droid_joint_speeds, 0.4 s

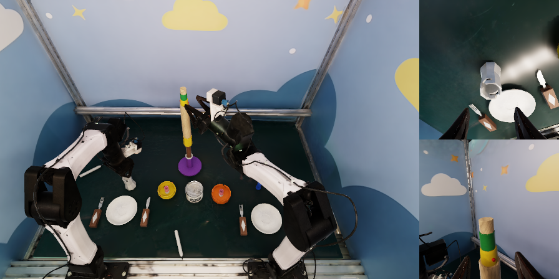R joints 28 93 69 40 -21 7, 420 -16 409, 63 73 26, 77 -64 -3, 51. L joints -5 105 86 -71 0 28, 337 270 119, 0 0 -100, -55 -83 0, 55. Camera -125 -53 885, 64 -2 -77, -1 -100 2

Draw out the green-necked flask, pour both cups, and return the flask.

[0.00, 0.00, 0.01, 0.00, 0.00, 0.00, 0.49, 0.00, 0.00, 0.00, 0.00, 0.00, 0.00, 0.43]
